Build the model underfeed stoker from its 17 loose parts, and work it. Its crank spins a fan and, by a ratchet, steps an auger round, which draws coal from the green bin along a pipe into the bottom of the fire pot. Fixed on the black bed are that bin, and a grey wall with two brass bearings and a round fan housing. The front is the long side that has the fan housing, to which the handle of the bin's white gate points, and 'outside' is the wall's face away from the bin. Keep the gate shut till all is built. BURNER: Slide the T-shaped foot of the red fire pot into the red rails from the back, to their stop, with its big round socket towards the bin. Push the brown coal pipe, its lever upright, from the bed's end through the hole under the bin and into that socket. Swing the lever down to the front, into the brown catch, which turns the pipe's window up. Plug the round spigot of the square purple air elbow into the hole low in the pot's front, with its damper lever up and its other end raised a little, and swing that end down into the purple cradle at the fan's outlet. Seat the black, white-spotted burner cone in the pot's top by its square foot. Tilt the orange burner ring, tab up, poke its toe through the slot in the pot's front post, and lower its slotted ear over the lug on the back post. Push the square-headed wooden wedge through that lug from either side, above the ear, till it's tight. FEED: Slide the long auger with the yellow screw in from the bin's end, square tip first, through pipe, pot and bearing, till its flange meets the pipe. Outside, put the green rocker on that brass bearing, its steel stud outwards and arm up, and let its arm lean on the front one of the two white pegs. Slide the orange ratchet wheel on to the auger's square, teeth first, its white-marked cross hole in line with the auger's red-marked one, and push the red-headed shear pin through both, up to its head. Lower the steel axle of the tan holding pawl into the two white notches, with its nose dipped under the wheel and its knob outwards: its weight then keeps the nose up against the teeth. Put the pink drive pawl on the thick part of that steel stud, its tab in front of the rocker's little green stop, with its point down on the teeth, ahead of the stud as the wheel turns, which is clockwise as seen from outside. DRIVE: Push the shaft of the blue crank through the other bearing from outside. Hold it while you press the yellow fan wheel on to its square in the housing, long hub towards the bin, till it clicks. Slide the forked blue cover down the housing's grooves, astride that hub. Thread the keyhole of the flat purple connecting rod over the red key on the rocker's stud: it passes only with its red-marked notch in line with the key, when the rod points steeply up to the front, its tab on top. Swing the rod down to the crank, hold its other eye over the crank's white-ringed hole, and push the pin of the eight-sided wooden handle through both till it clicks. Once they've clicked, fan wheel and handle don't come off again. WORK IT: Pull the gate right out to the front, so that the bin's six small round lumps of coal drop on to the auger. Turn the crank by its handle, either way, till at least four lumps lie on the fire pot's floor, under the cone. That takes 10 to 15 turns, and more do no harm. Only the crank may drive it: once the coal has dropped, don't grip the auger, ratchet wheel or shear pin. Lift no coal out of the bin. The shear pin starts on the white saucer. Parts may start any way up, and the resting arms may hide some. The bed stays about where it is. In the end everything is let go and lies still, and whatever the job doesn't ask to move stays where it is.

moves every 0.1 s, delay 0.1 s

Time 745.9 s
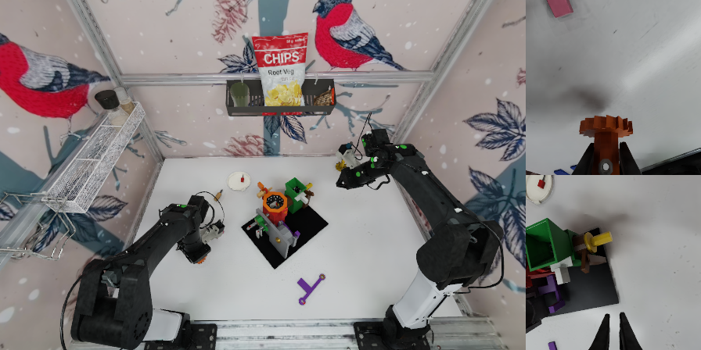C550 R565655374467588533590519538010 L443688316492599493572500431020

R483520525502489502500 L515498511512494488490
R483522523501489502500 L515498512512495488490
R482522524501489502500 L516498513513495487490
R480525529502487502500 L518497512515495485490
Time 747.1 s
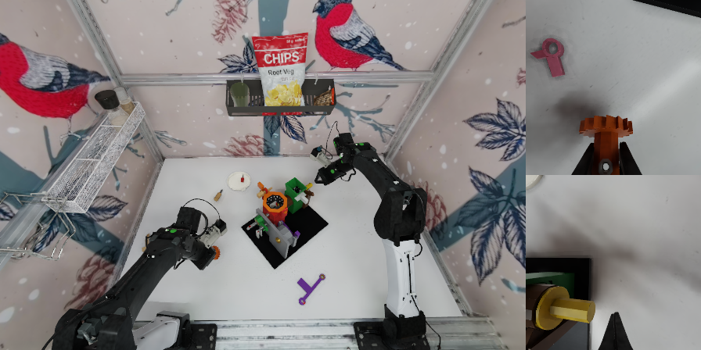C550 R553681395458588522576521561000 L455688319524595520575495434020

R485484490503498502500 L532484525524502475490
R488485490503499502500 L532483525525504475490
R491485492503500502500 L532481525526505475490
R493486495503501501500 L533478526526507475490
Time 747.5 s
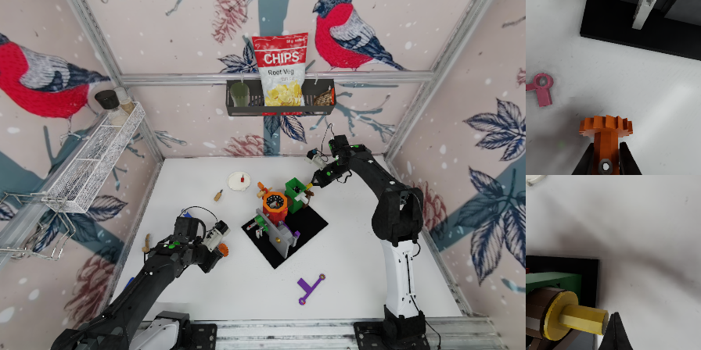C550 R550681393457588521574521564000 L463689321542584533572491431020

R495487497 L534476525526509475490
R495489496 L534475524526510476490
R499495497501500500500 L533475523524510478490
R502501496499500498500 L532475522523510481490
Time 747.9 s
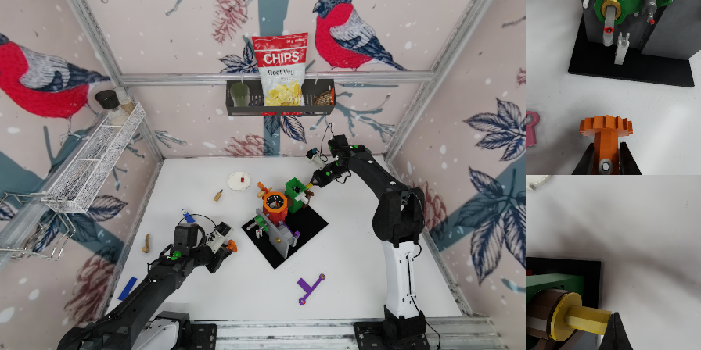C550 R549681393457587522574521564000 L470688324559569542566489425020

R502500496 L527472525521507485490
R502499496 L523470525518505489490
R501499496 L517470523516503492490
R501499496 L514472521513502494490
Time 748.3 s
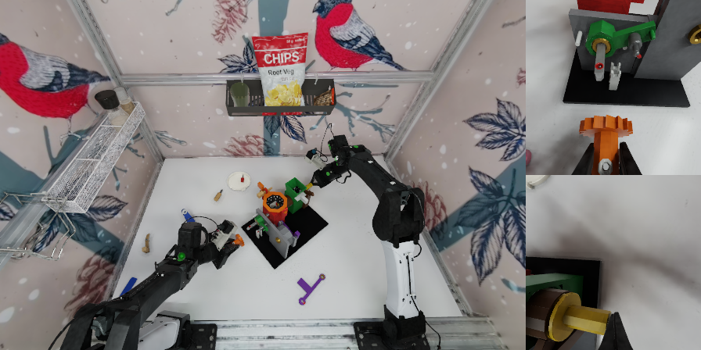C550 R549681393457588522574520564000 L477686329568557546561492421020

R501499496 L511474519512501494490
R501499497 L510476518511501495490
R501499496 L509479516510500495490
R501499496 L509480515509500496490
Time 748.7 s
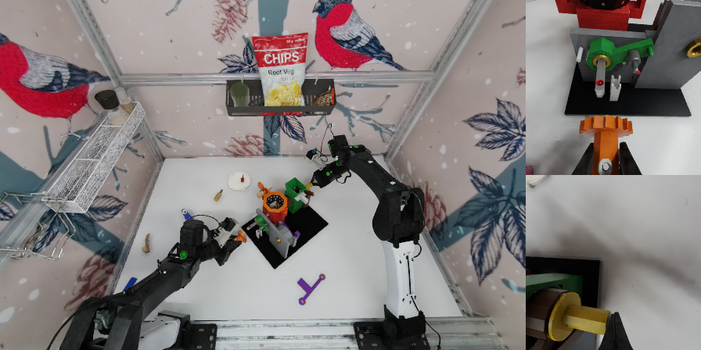C550 R549681393457588522574520564000 L478685331569555547560493420020

R501499496 L507480514509500496490
R501499496 L503483513508500497490
R501498497 L501486512508499498490
R501498497 L499489510507499499490
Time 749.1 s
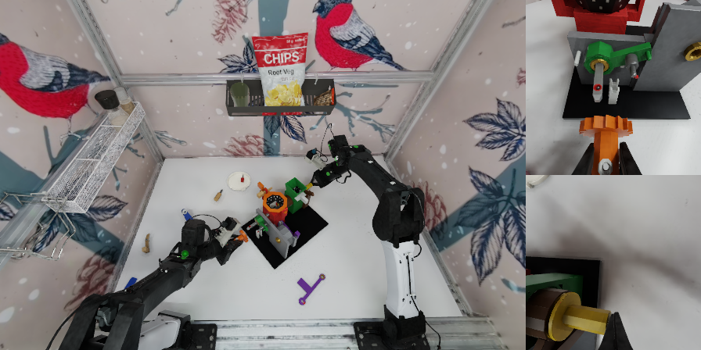C550 R549681393457588522574520564000 L479685331569554547560493420020

R501499497 L500488510507499499490
R501498497 L501488510507500499490
R501498497 L501488509507500498490
R501498497 L501488509507500498490
R500498497 L502488509507500498490
R501498497 L501487509507500498490
R501498497 L501488509507500498490
R501498497 L501488509507500498490
R500498497 L501488509507500498490
R501498497 L501488509507500498490
R501498497 L501488509507500498490
R501498497 L501488509507500498490
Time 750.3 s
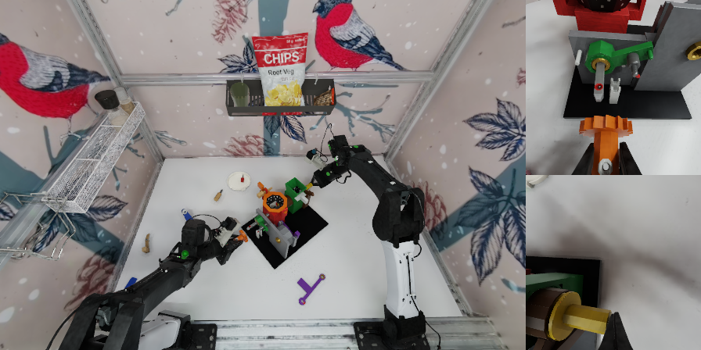C550 R549681393457588522574520564000 L479685332569554548560493420020

R501498497 L501489508506500498490
R500498497 L501492505504500499490
R500498497 L502494503503501499490
R500498498 L501494503
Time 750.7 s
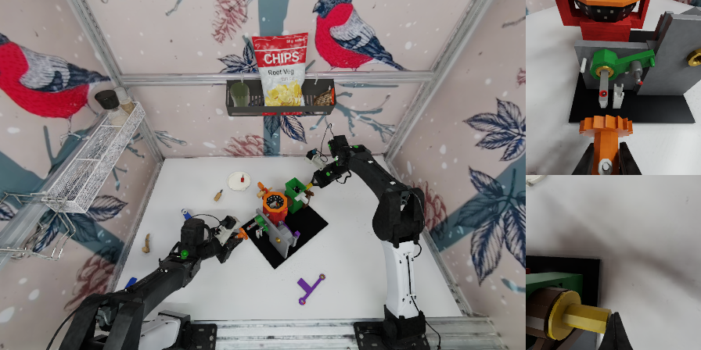C550 R550681393458588521575520563000 L479683333569552550560495420020

R500498498 L501494503
R499498498 L502494503
R500498498 L502494503
R500498498 L502494503
R500498498 L502494503
R500498498 L502494503
R500498498 L502494503
R499498498 L502494503
R499498498 L502495502
R499498498 L501497501
R499498498
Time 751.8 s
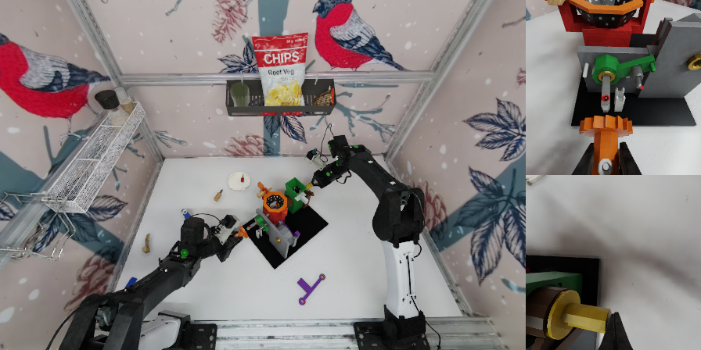C550 R550681393458588521575520563000 L479682334570551550560497420020

R499498498
R499498498
R499498498
R499498499
R500498499
R500498500
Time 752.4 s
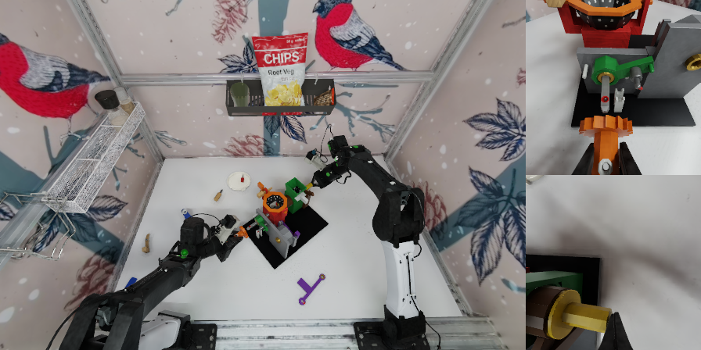C550 R550681392458588521575520563000 L479682334570551550560497420020

R500497500
R500498500
R500497500
R500497500
R500497500
R500497500 L501501501499499499490
R499497500 L502501503498499498490
R499498500 L503501504497499497490
L504500505497499497490
L504499503497499497490
L503499501498500498490
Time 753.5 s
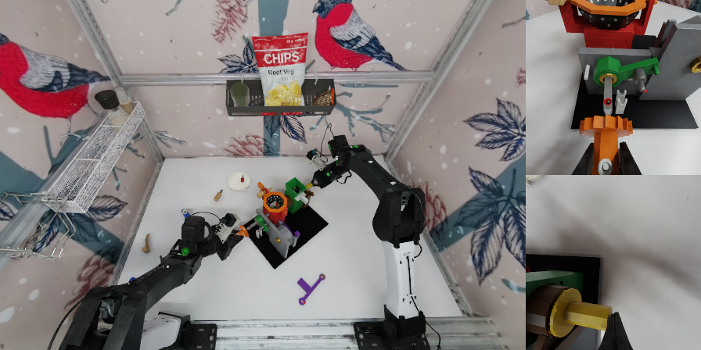C550 R550681392458588521575520563000 L480682336571551550560495420020

L503500499
L502500498
L502501498
L502500498
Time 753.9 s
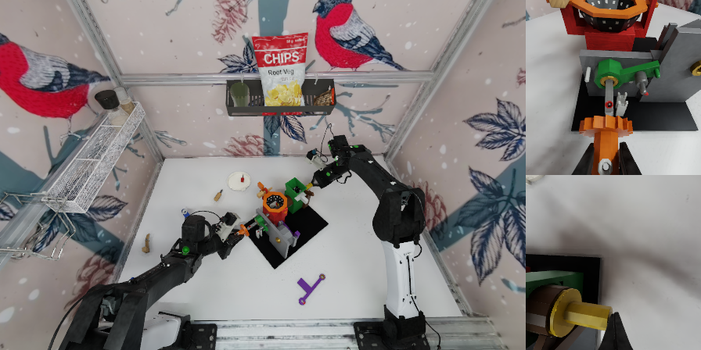C550 R550681392458588521575520563000 L480682336571550549560494420020

L502500499
L502500499
L502500499
L502501498
L501501498
L501501498
L502501498
L501501498
L501502498
L501501498
L501501498
L501501498
L502503497497499498490
L503504495496499498490
L503504495496499498490
L502504495497500499490
L500503497499500500490
